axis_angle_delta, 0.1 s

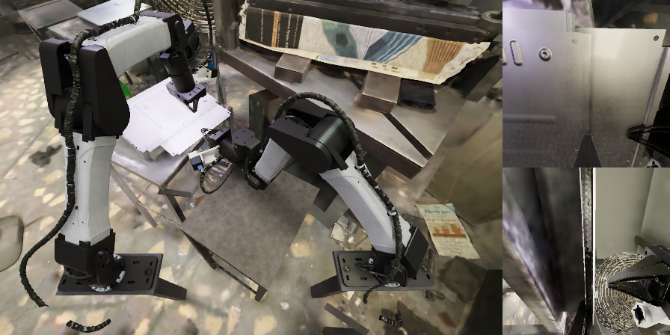R 397 134 50, 67 75 -1, 0 1 100, 2. L 454 167 92, 7 -6 -100, -64 -76 -1, 0. Camera -84 -2 561, 56 -1 -83, -1 -100 1

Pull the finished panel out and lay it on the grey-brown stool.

right gripper: 0.0
left position: -0.1 -0.1 -0.4; rotation: 0.54 0.64 -0.55 0.2; gripper: 0.0
